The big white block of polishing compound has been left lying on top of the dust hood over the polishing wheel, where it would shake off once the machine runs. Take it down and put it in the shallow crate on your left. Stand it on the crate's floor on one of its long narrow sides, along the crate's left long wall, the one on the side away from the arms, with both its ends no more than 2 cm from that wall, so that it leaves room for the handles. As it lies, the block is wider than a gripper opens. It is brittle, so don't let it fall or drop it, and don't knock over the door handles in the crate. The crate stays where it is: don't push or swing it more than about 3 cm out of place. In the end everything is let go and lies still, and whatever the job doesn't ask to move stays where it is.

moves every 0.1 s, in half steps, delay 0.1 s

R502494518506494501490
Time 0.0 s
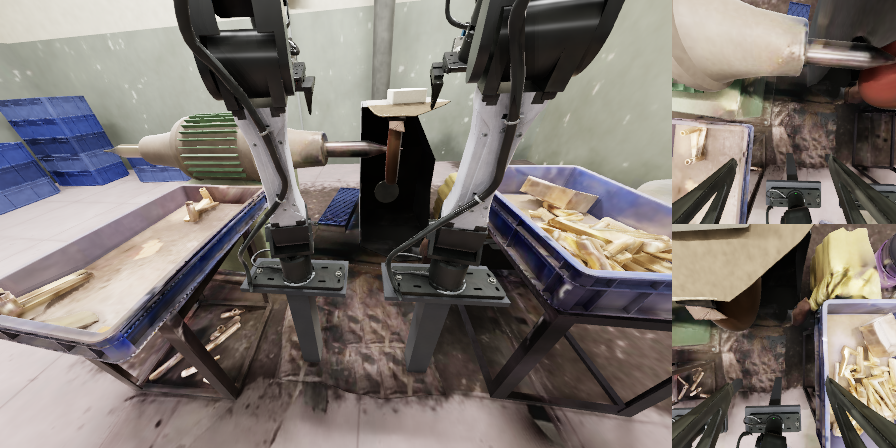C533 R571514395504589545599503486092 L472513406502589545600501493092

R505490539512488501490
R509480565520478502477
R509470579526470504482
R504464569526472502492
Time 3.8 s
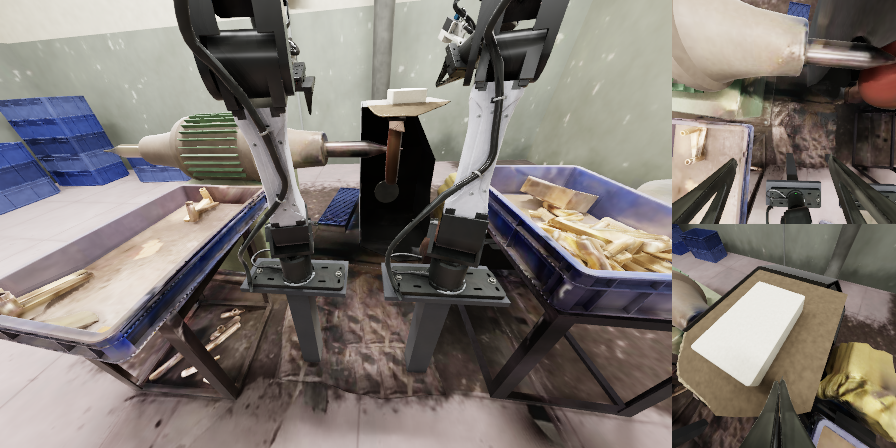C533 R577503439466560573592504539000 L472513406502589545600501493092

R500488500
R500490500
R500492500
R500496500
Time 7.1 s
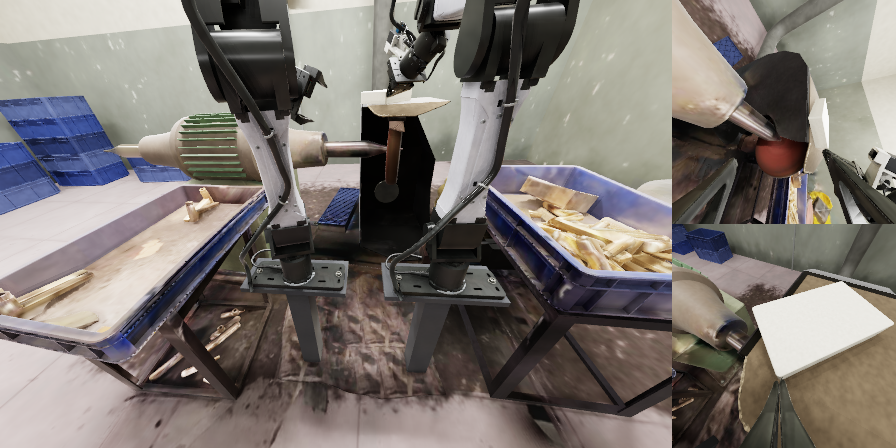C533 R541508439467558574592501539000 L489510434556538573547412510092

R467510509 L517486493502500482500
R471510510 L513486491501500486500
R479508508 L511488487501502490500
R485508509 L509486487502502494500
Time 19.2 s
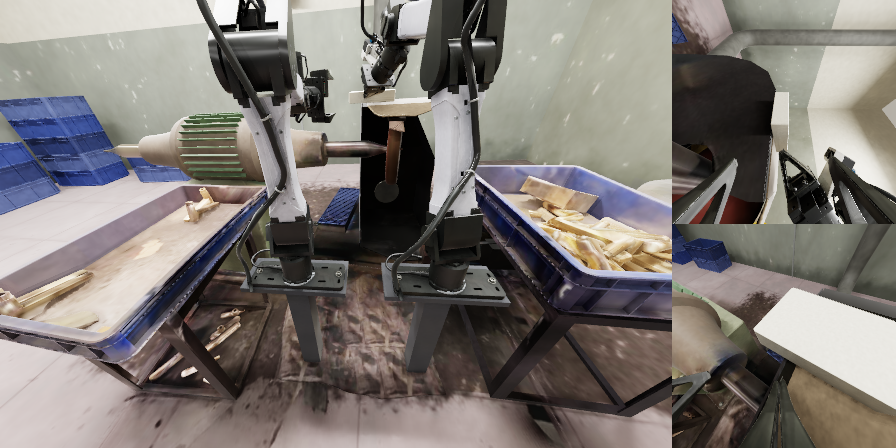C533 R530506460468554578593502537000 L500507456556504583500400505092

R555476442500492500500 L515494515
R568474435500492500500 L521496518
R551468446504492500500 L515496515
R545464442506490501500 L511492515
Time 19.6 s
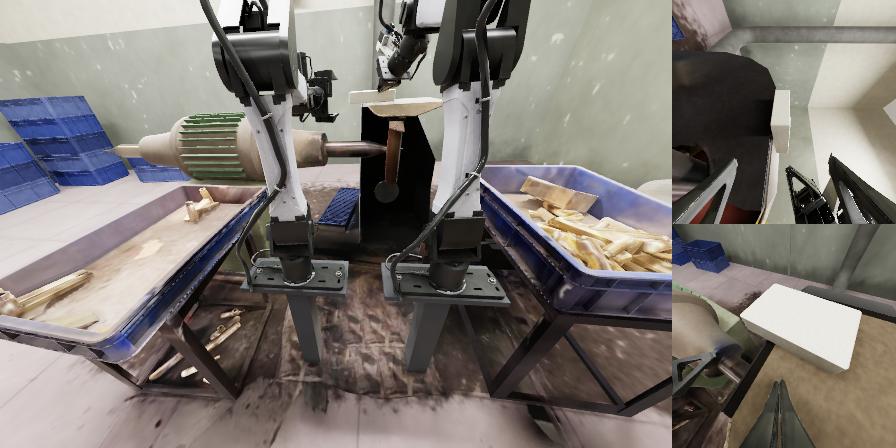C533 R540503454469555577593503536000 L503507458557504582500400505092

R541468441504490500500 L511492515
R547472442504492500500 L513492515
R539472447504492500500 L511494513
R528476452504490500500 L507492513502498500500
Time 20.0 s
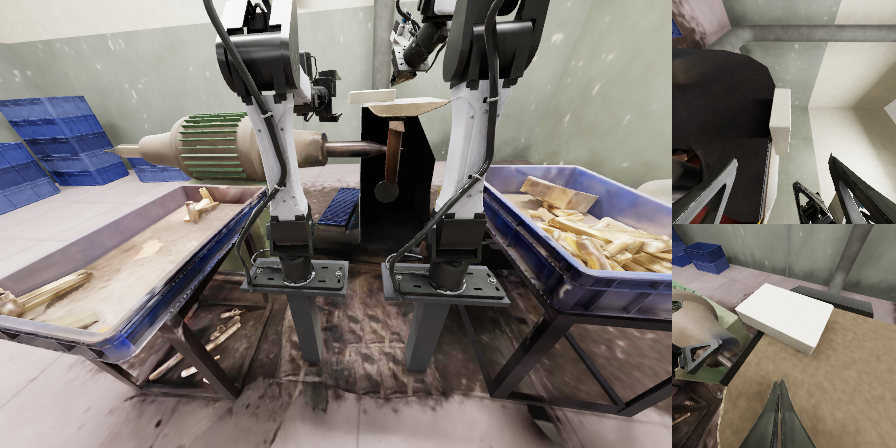C533 R548500448468555577593503536000 L506507459557504582500400505092

R519478459504490500500 L507492513
R517478463506492501500 L509494513
R513472465508492501500 L509496511
R511472463508492501500 L507498511
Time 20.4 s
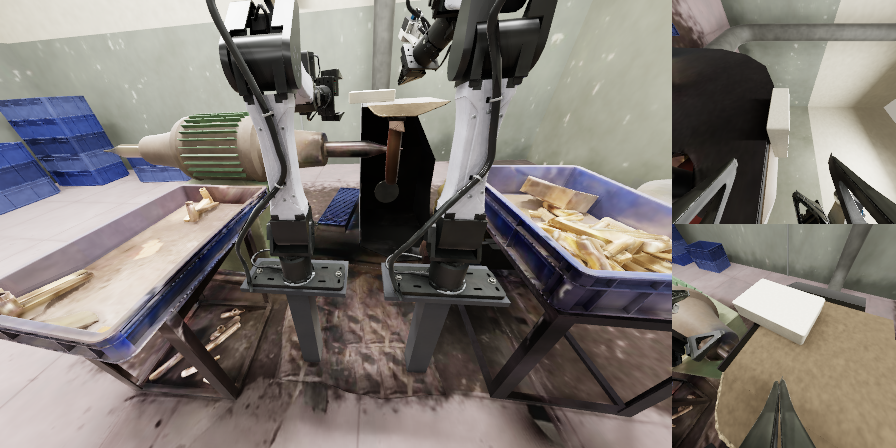C533 R552500446467555577593504537000 L508507461557504582500400505092

R511476463506492501500 L505496510
R511478465504494500500 L505496510502500500500
R511478467504494498500 L507496511
R507476470506494499500 L503496506
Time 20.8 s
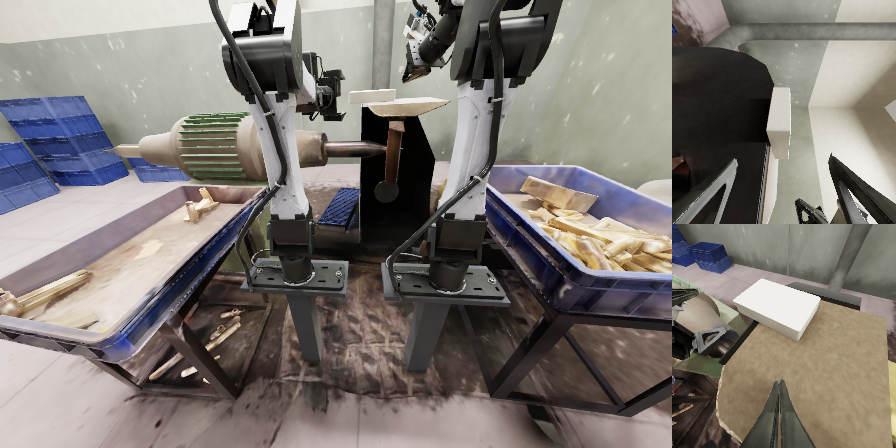C533 R554500444466556576593505538000 L509507462557504582500400505092

R502472476508494499500 L504494504
R500470476508494499500 L500492502
R500470478508494501500 L500492502
R500470478510496501500 L498494502
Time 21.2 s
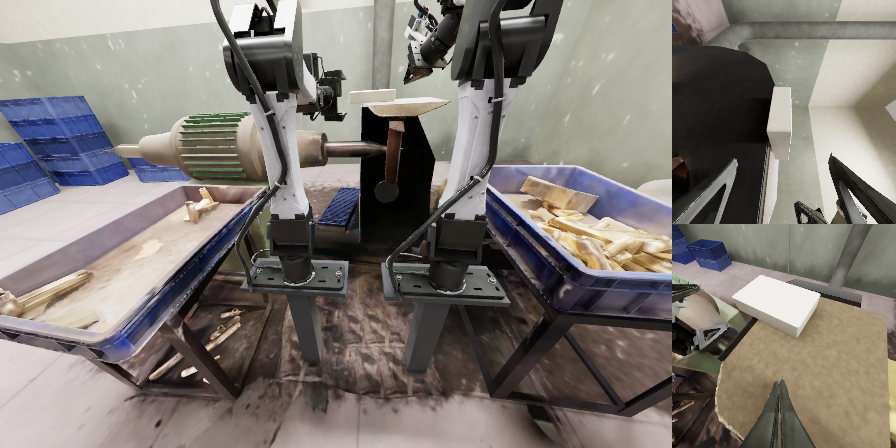C533 R555500443466557575592505538000 L510507462558504582500400505092

R500468478510496499500 L498494502
R500470478510496499500 L498494502
R500470480508496499500 L498494502
R500472480508496499500 L498494504
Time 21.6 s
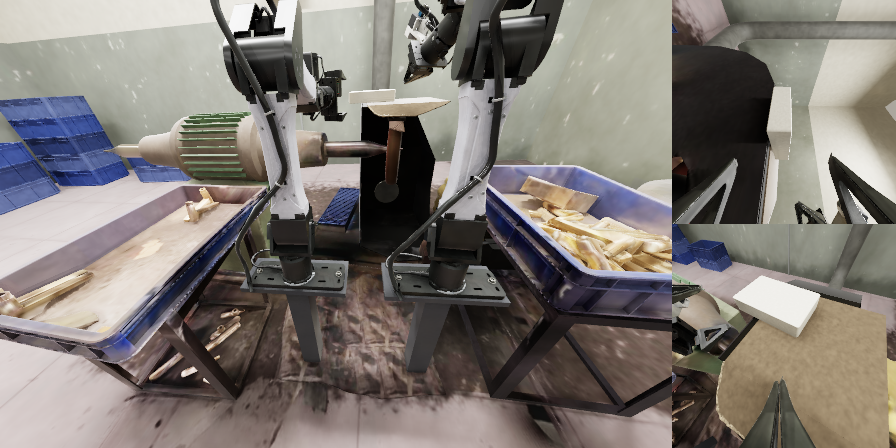C533 R555500443466556575592504538000 L510507462558504582500400505092

R500472480508496499500 L498494502
R500472480508496499500 L498494502
R500472480508496499500 L498496502
R500472480508496499500 L498494502
R500472480508496501500 L498494502
R500474482508496501500 L500496502
R497484486506496501500
R497492492
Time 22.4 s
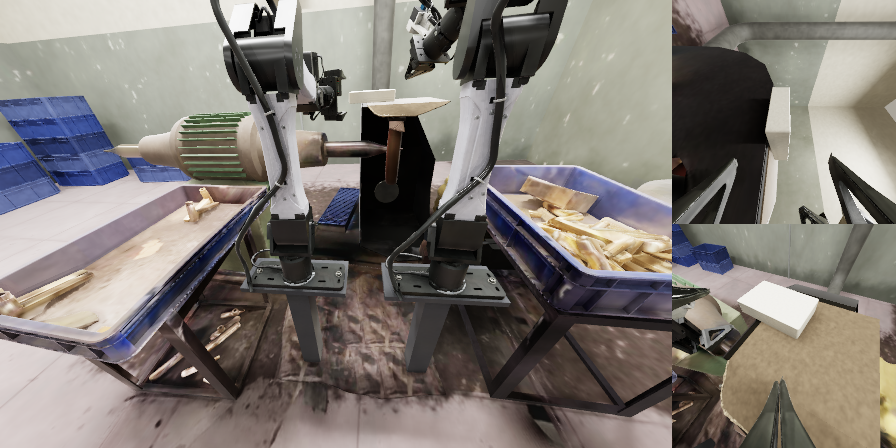C533 R555497441466554577592503539000 L509507462557504582500400505092

R499498494
R500498496
R501498494
R501498494
R500498496
R500498496
R500498496
R500498496
R500498496
R500498496 L507502509
R500500496 L513504517
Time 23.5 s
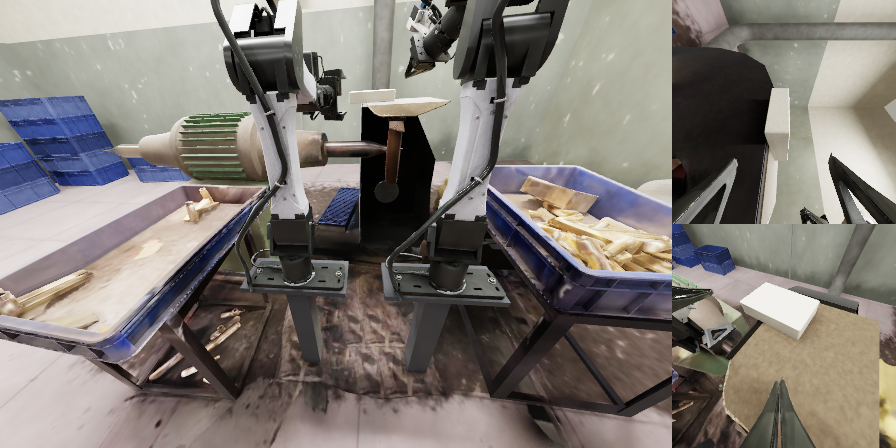C533 R555496441465553577592503540000 L510506463557503582500400504092

L524510530500500500493
R500504498 L529514539500500500493
R500506500 L531514543498500500491
R500508500 L529514543498498500494
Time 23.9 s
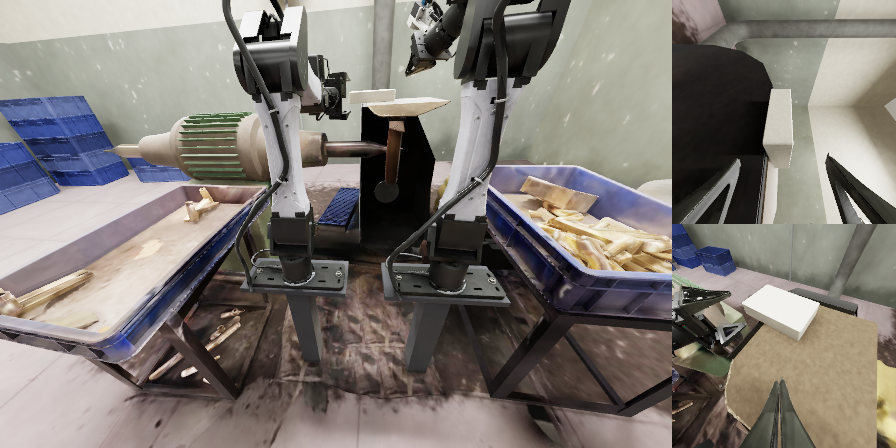C533 R555495440465553577591502540000 L515508469558503581500400504083

R500508502 L525506540500498500491
R500508502 L523506540498498500494
R500508500 L517504532498498500494
R500508500 L512506525
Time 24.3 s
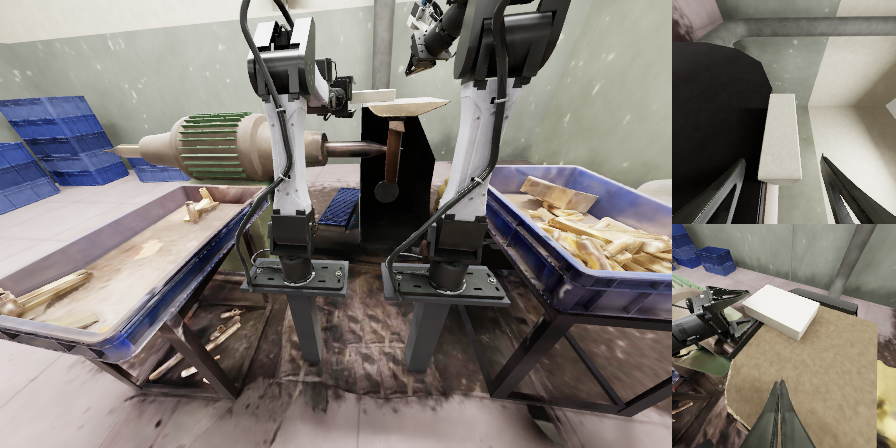C533 R555495440465553577591502540000 L519508476558502581500400502073

R500508502 L509510517
R500508502 L505510512
R500508502 L503512508
R500508500 L501510506
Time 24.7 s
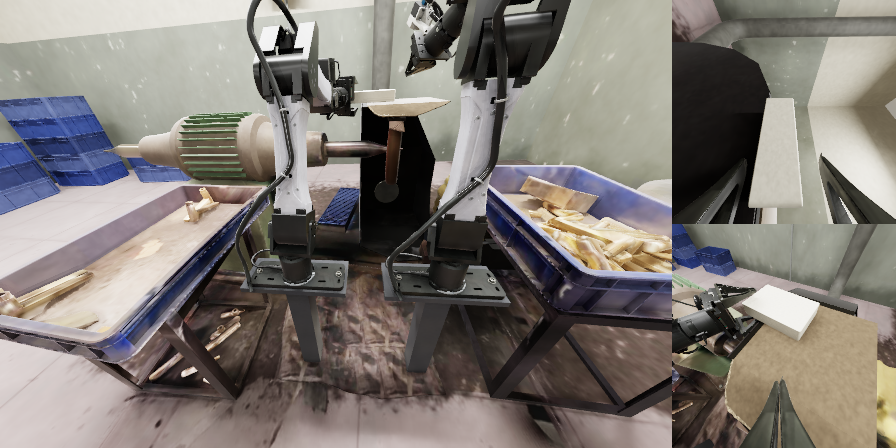C533 R555495440465553577591502540000 L521508478558502582500400502072

R500508500 L500512504496500500460
R500508500 L500512502496500500460
R500508502 L500512502494500499460
R500508502 L500504498498500502465
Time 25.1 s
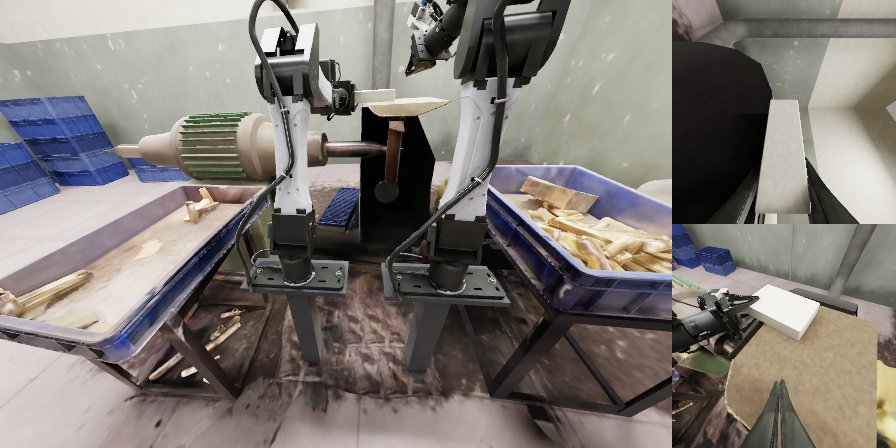C533 R555495440465553577591502540000 L521509479558502582499400504036

R500508500 L500504498498500502466
R500508502 L500502498498500502466
R500506500 L500492498
R500504500 L500482498
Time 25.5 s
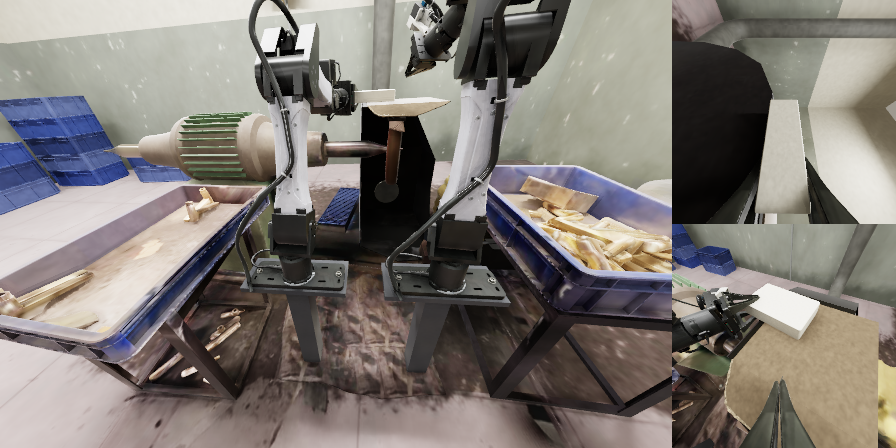C533 R555496440464553577591503540000 L521509479558503582499400504036

R500504502 L500462498
R500504502 L500446496
R500504502 L498428496
R500504500 L499412494508500499490
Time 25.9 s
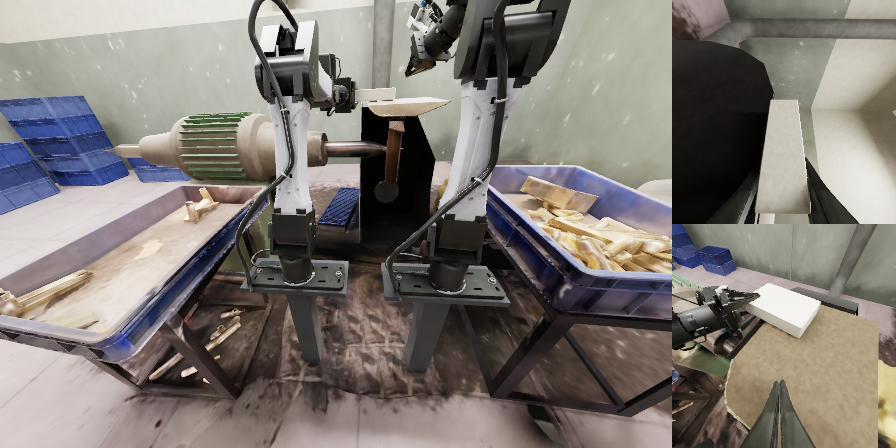C533 R555496440464553577591503540000 L521508479557509581501401510036

R500504500 L499396494514500499490
R500504502 L499380492518500498490
R500504500 L497374490520500496490
R500504500 L495368486525500494490
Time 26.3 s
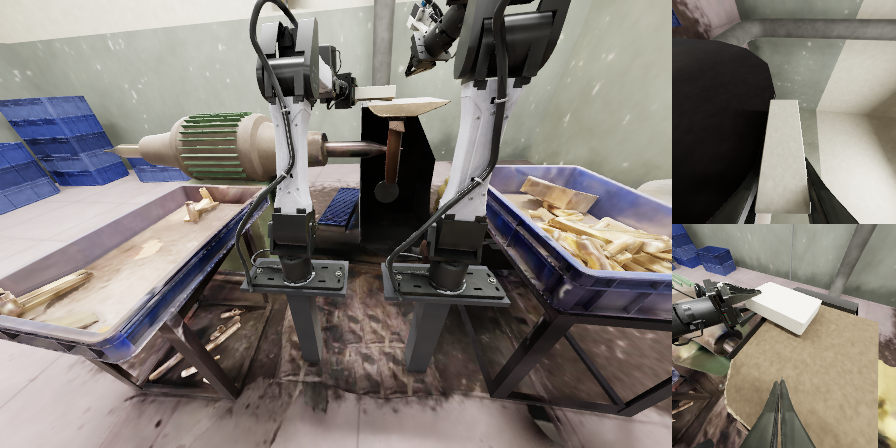C533 R555496440464553577591503540000 L521506481557515581503401516036

R500504500 L496366482527500494490
R500504500 L496364480527500492490
R500504500 L498366478529502492490
L498368478529502490490
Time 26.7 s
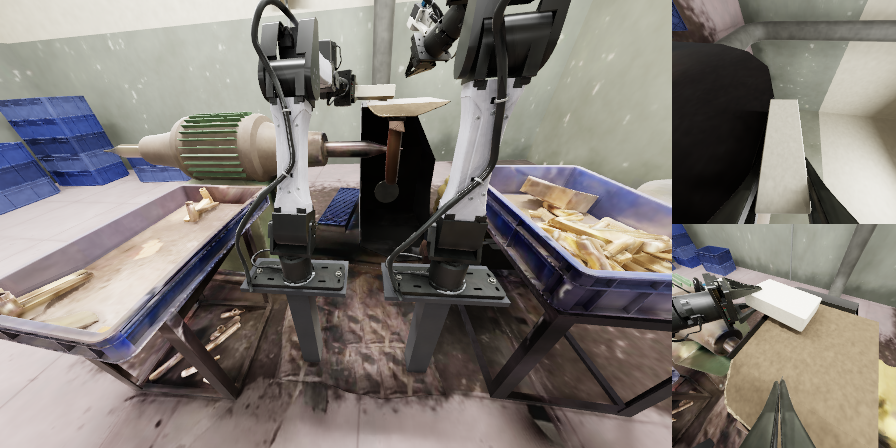C533 R555496440464553577591503540000 L521505482556517581504402517036

L498370474529504490490
L498372474529504490490
L500372474529504490490
L500372472529504490490
L500372472529504490490
L500372472529504490490
L498372472529504490490
L498372474529504490490
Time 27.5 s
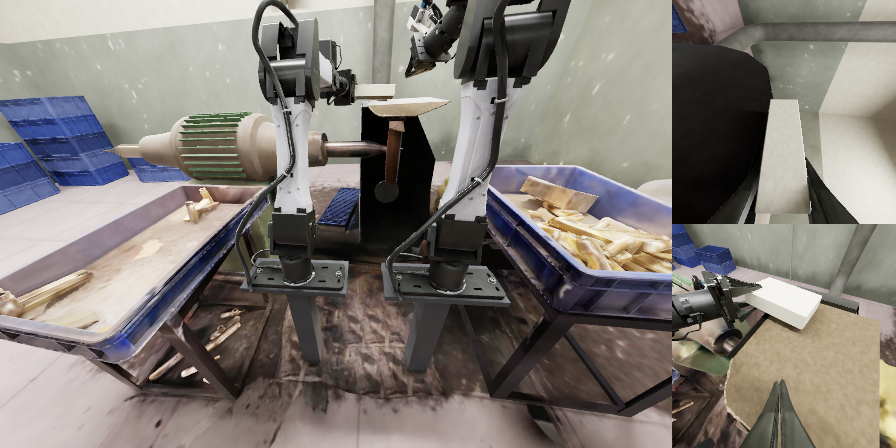C533 R555496440464553577591503540000 L521504482556516582504401517036

L500378472527504492490
L500388472525504492490
L500392472523504492490
L500396472523504492490
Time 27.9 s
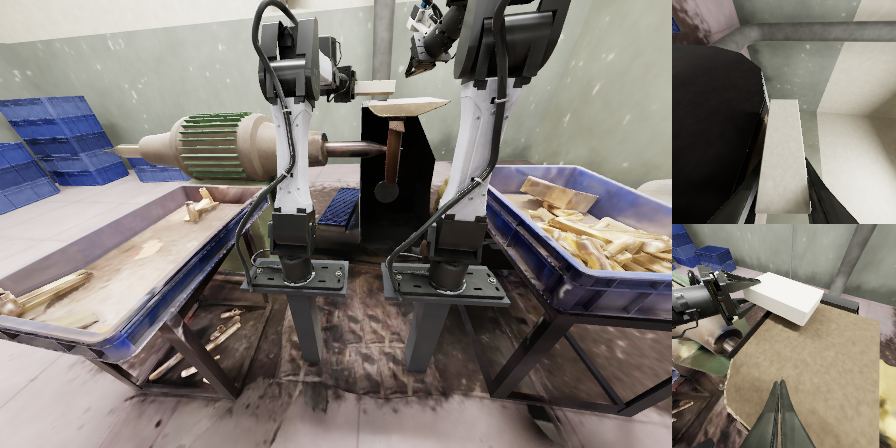C533 R555496440464553577591503540000 L521502482556514582504401515036

L500396472523504492490
L500396472523504492490
L500396472523504492490
L500396472523504492490
L500402472521504492490
L500416472517504493490
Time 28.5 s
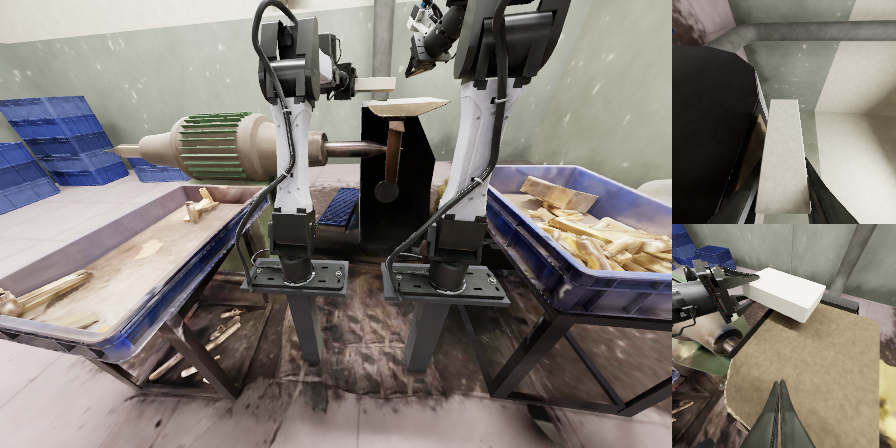C533 R555496440464553577591503540000 L521497482556510582503401510036

L498438474510502495490
L498452478508502495490
L496460482506500497490
L479460468502496496490
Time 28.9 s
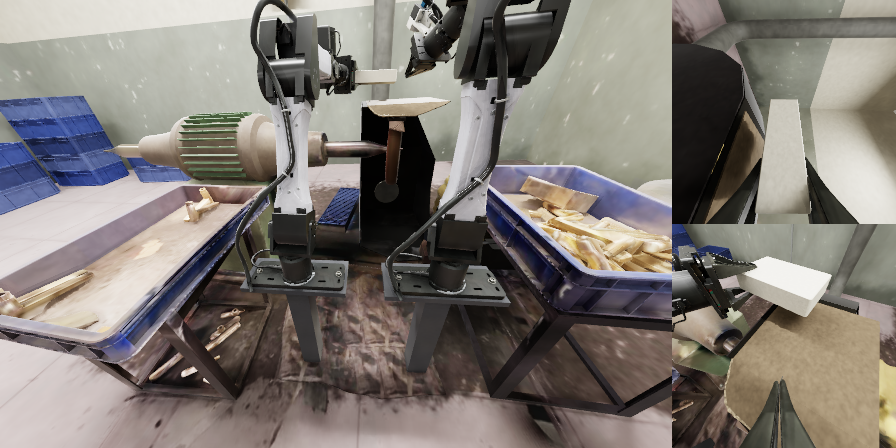C533 R555496440464553577591503540000 L521494481557508582502400508036

L460460454498492496490
L439462437494490496490
L418472429490486497490
L409488436486482497490
L409508442482482498490
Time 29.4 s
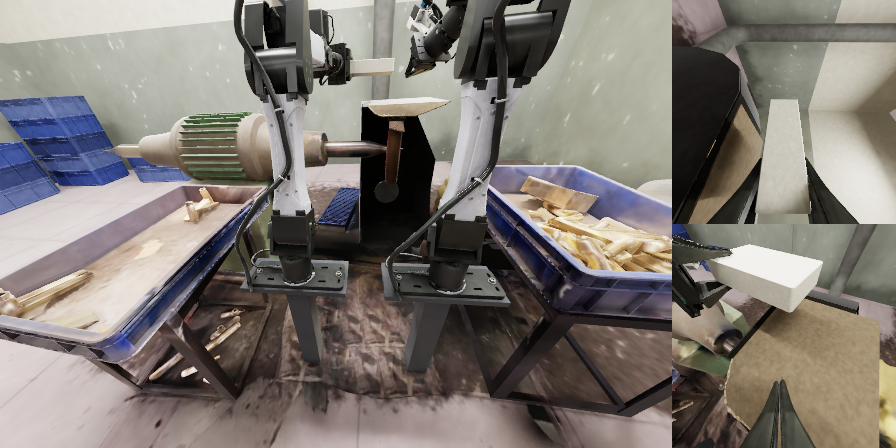C533 R555496440464553577591503540000 L513485471554508584501400509036

L414526447478482498490
L420536449476484498490
L420534449478484498490
L420528445478484496490
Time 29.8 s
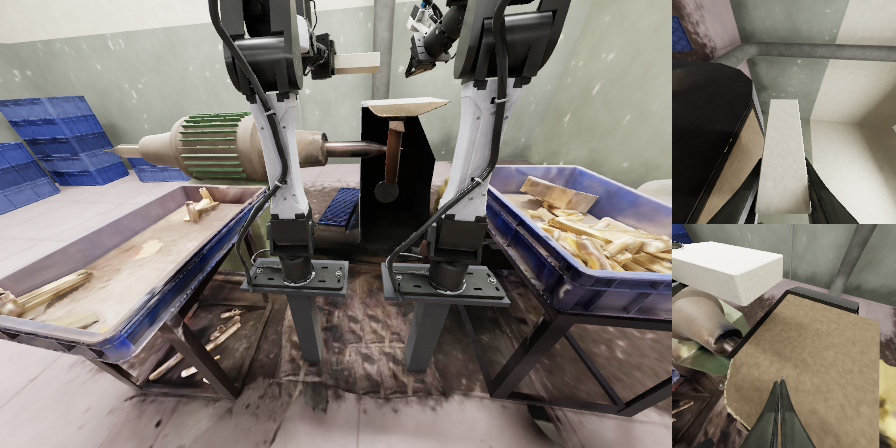C533 R555496440464553577591503540000 L500485463546515588500401517036

L424524443480486496490
L427522442480488496490
L429526442478488496490
L432534444478490496490
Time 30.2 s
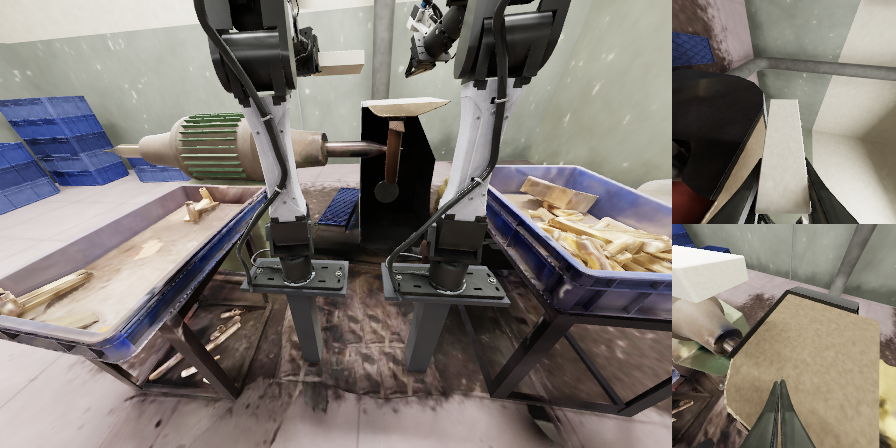C533 R555496440464553577591503540000 L487484454538522590497403525036

L432536448478488494490
L430538448478488494490
L432542450476490494490
L432542450476490494490
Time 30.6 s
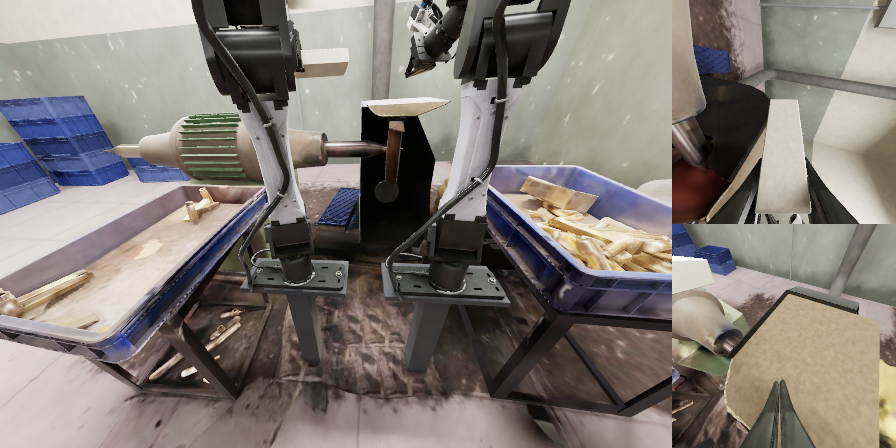C533 R555496440464553577591503540000 L475484446529529591492406533036

L434540452477490492490
L438530453481490492490
L438518451483490493490
L440510449485490493490
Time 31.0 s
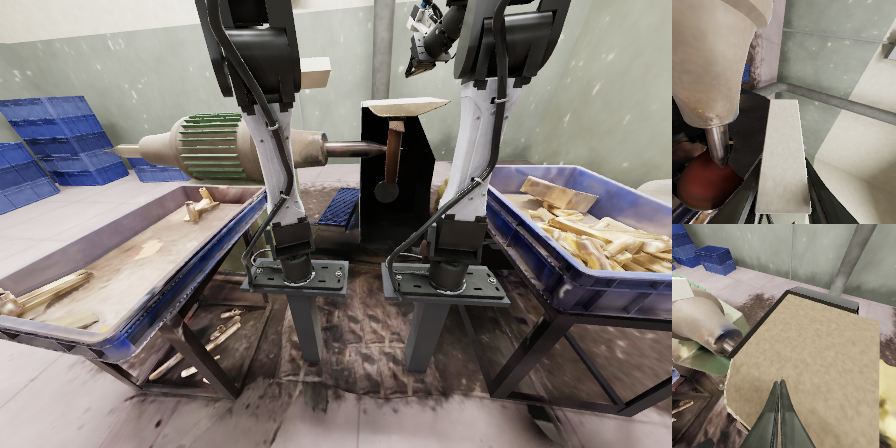C533 R555496440464553577591503540000 L461490438520541589484412544036

L444506451487492493490
L444510451487492491490
L444518453485490487490
L445522457483490485490
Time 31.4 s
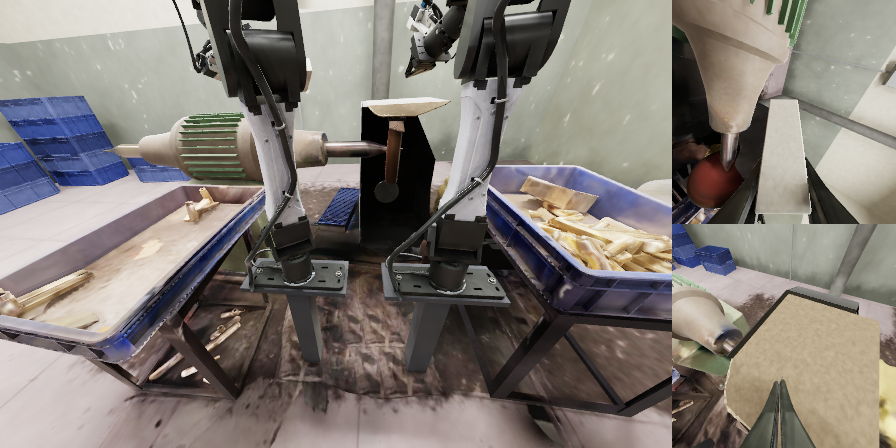C533 R555496440464553577591503540000 L449490429510548587476416549036

L443528461481490484490
L441534465479490482490
L440544475480490480490
L436558479476490476490
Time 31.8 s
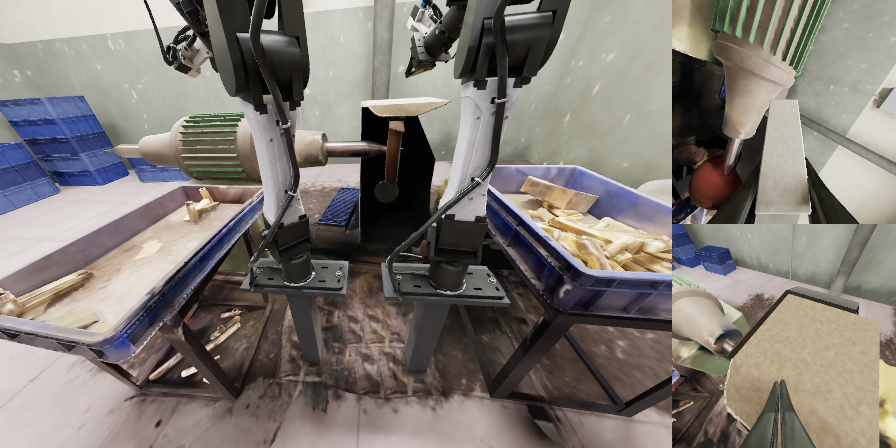C533 R555496440464553577591503540000 L438489420499554584467420550036

L432564476474488474490
L434562476476488474490
L434560474480488474490
L436562471480486472490
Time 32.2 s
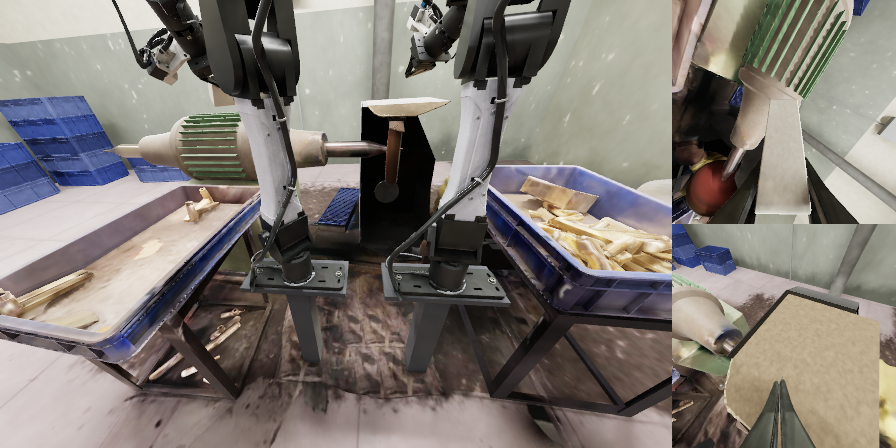C533 R555496440464553577591503540000 L426493414493563578455428553036

L436564471480486472490
L436568469480486470490
L437572467481486468490
L439574465481486468490
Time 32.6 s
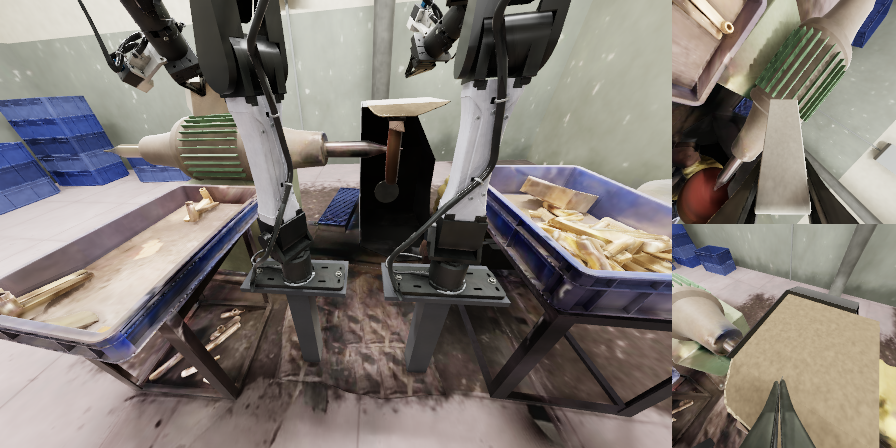C533 R555496440464553577591503540000 L415497406487570570443436552036

L439576463483486468490
L441578461487484467490
L445580459487484465490
L449582458489484463490
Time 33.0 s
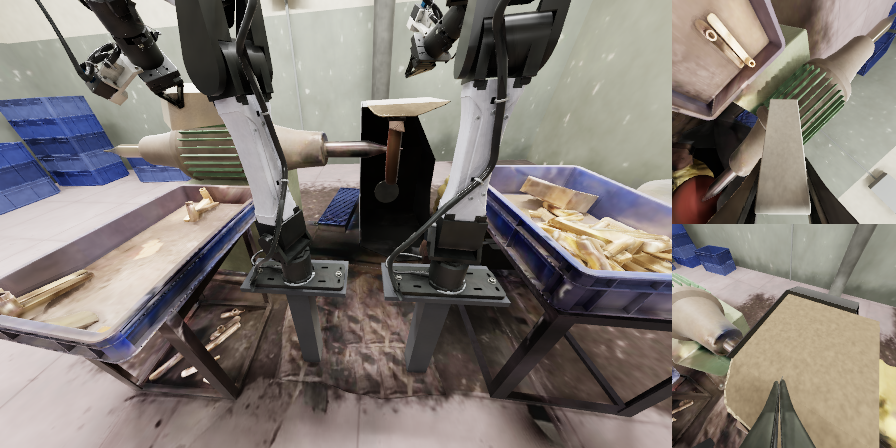C533 R555496440464553577591503540000 L404503398482576562432444548036

L453586458491484463490
L453586458493482461490
L476574474495490465490
L478580474497490462490
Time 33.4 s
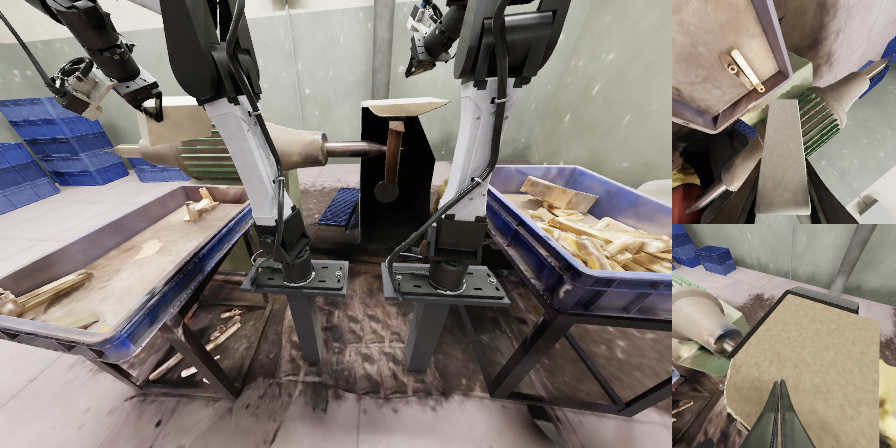C533 R555496440464553577591503540000 L394509389478580555424451542036

L476584470499486460490
L467592459500482458490
L480586472501486460490
L480592472500486458490
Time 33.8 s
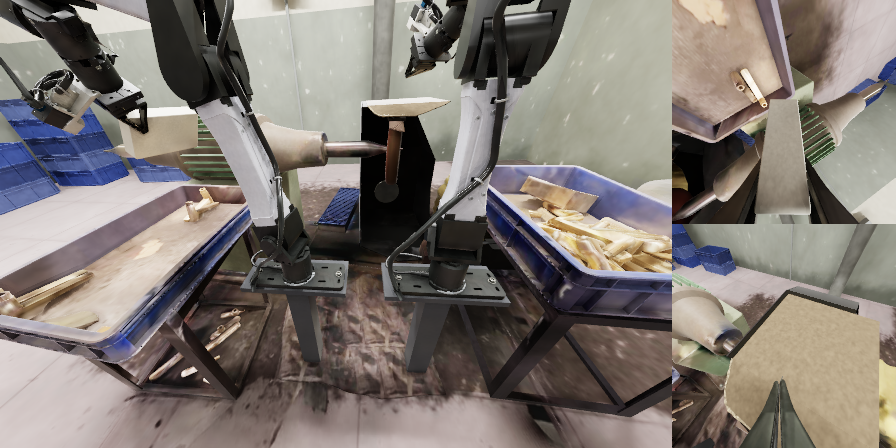C533 R555496440464553577591503540000 L387514382477583551417456535036

L478598470502484456490
L471606461502482454490
L467616461502480452490
L471620465502482450490
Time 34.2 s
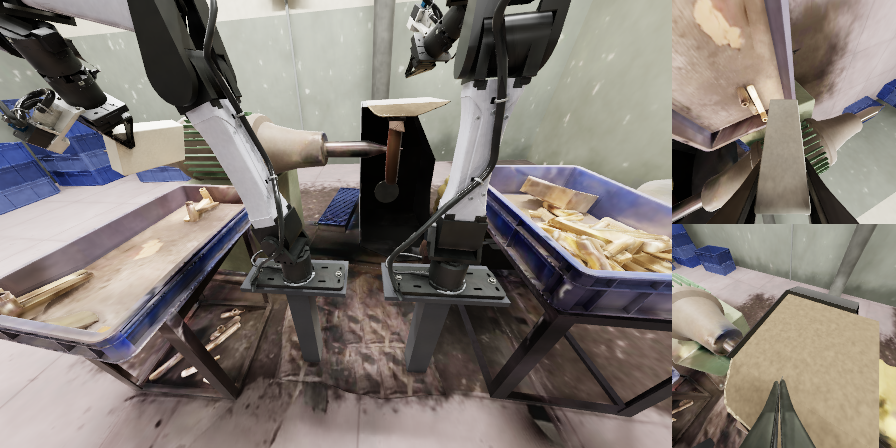C533 R555496440464553577591503540000 L380522375479586546410464526036

L478612474504486452490
L483610485508490453490
L493600493510492455490
L500590500512494455490
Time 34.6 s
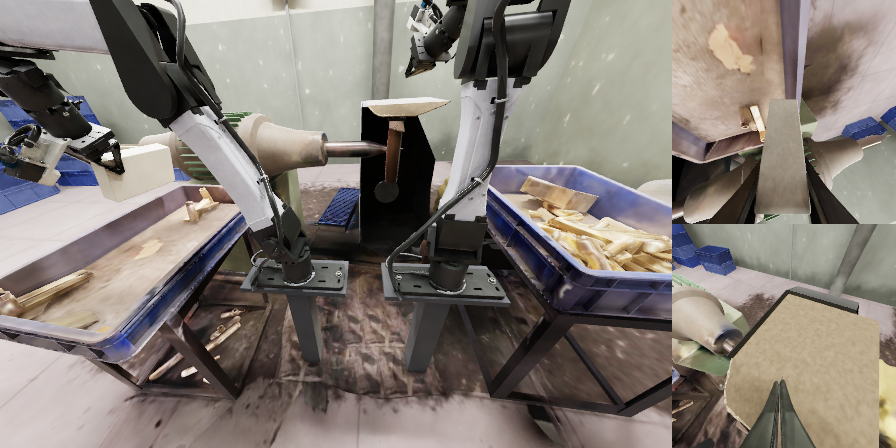C533 R555496440464553577591503540000 L373535370486590542405476520036

L510580505514496457490
L514572505514498459490
L519566508515498461490
L521562510515498463490
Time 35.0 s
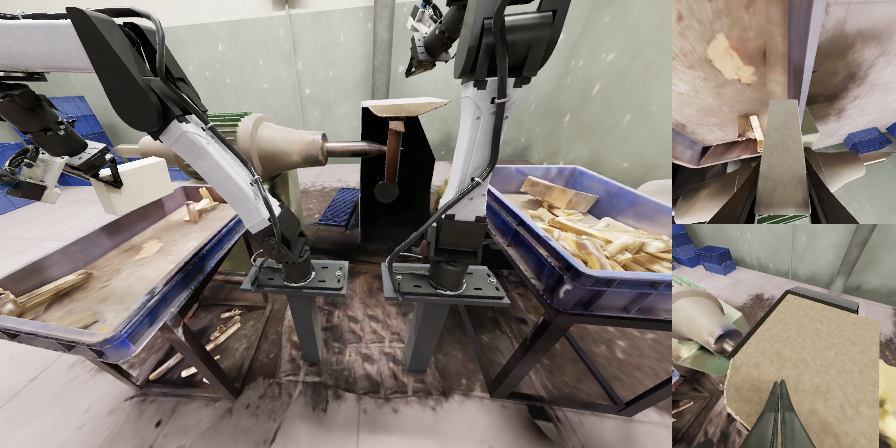C533 R555496440464553577591503540000 L370541369491591541403483517036

L523558510517498463490
L525554510517500465490
L527554510517500463490
L527554512517500463490
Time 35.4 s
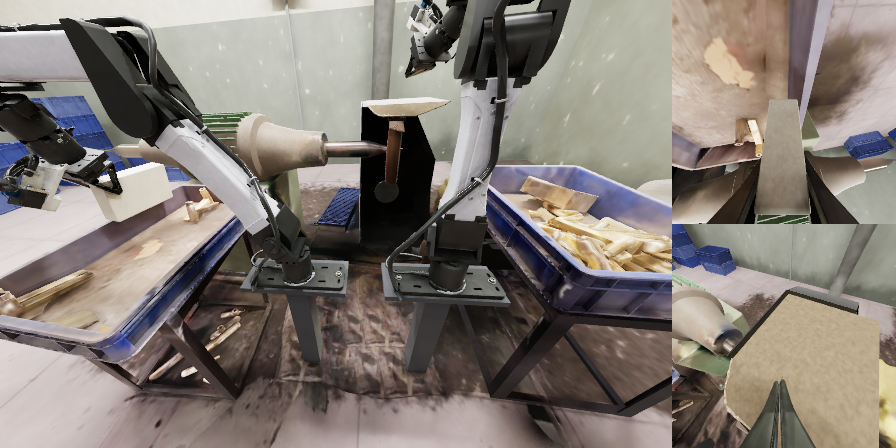C533 R555496440464553577591503540000 L368544368494591541402486516036

L527556514517500463490
L529552514517500465490
L533546513517500467490
L535540513517500469490
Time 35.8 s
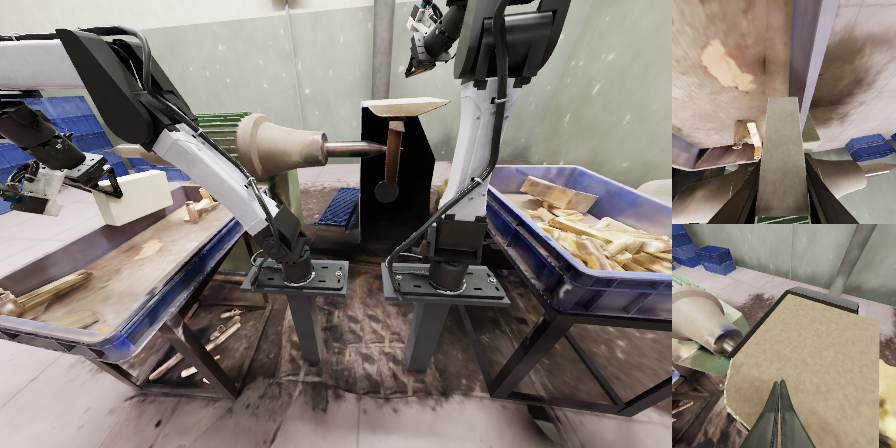C533 R555496440464553577591503540000 L367546368496591541402488516036

L535538513517500469490
L537538513517500469490
L537538513517500469490
L537538513517500469490
L537538513517500469490
L537538513517500469490
L531536513516500471490
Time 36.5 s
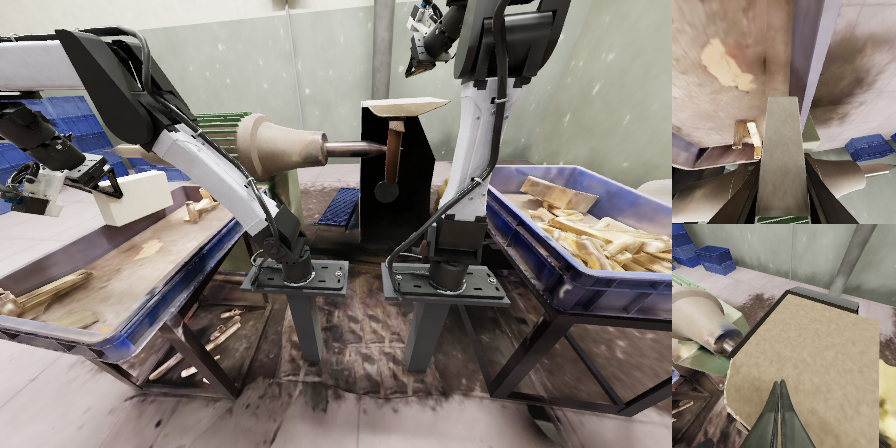C533 R555496440464553577591503540000 L368547368498591542402491515036

L525532512514502477490
L517520513511502485490
L513508511511502491490
L513504511511502493490
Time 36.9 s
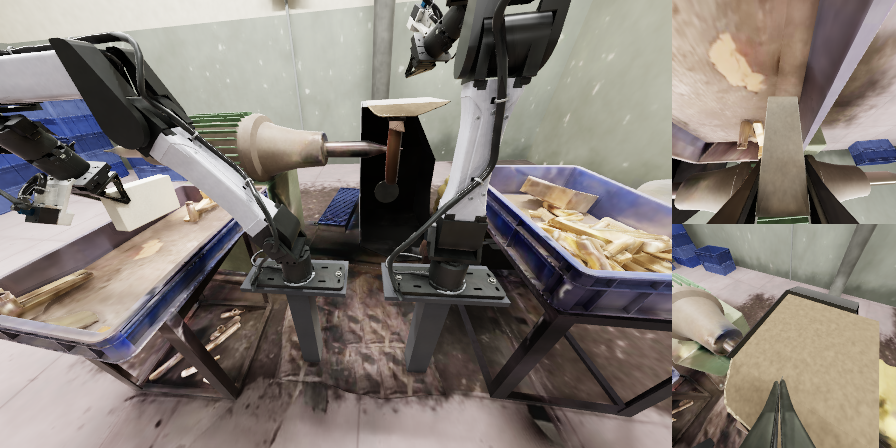C533 R555496440464553577591503540000 L370550368504590544401497514036

L513506511509502493490
L513506511509502493490
L515504511509502493490
L515504509509502493490
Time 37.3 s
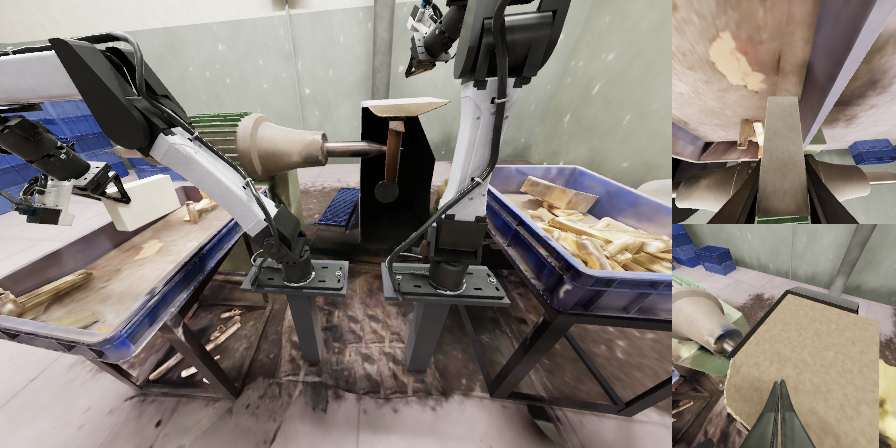C533 R555496440464553577591503540000 L370551368504590544401498514036

L515504511509502493490
L513502511509502493490
L513500511509502493490
L511500511508502495490
L509506511508502495490
L507512511509504493490
L509516511509504491490
L505522512511504491490
